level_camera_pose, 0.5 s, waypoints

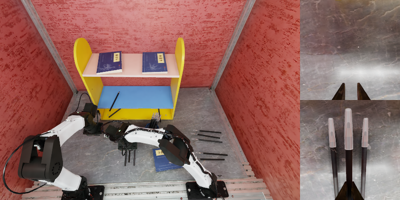R -122 813 350, 1 98 21, 100 -1 2, 7. L -319 780 424, -1 97 23, 100 0 3, 18. Camera 855, 0 75 66, 100 0 0
R469703338501598521600499502007 L420695356499597523600500503018

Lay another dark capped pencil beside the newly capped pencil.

R469709337500598520600499503000 L420695356499597523600501503019
